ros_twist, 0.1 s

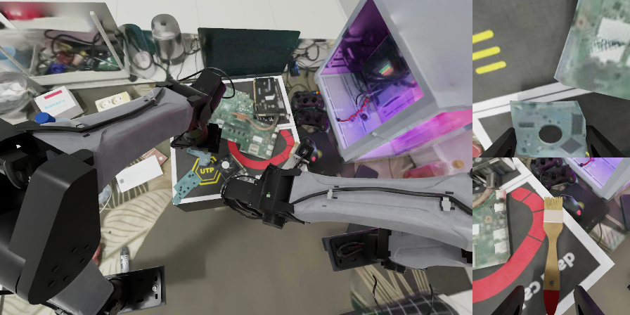R 209 -120 39, 50 -42 -75, -63 -78 2, 51. L 334 91 20, 13 -2 -99, -25 -97 -1, 69. Camera 91 65 565, 33 -12 -94, -15 -99 7

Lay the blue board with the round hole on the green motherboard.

right_twist: {linear: {x: 0.000, y: 0.000, z: 0.000}, angular: {x: 0.00, y: 0.00, z: 0.00}}
right_gripper: {position: 0.050}
left_twist: {linear: {x: 0.095, y: -0.083, z: 0.097}, angular: {x: -0.02, y: -0.02, z: -0.02}}
left_gripper: {position: 0.062}
